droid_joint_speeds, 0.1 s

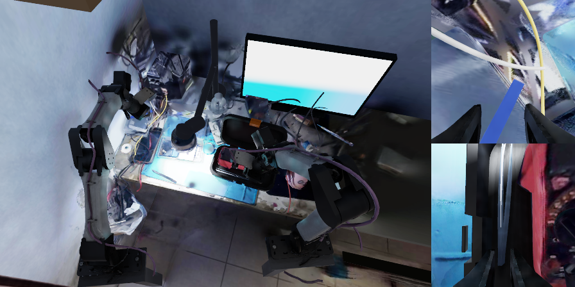R joints 18 89 43 -28 -20 -47, 264 -164 58, 15 40 -90, 93 -37 -1, 12. L joints -4 146 131 -52 12 40, 582 230 77, 38 -24 -89, -70 -70 -11, 35. Camera -136 -35 937, 53 -3 -85, -8 -100 -2

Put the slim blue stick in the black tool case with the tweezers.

[-0.22, -0.41, 0.40, -0.95, -0.05, -0.17, 0.87, -0.01, -0.02, -0.09, 0.08, -0.03, -0.07, 0.81]
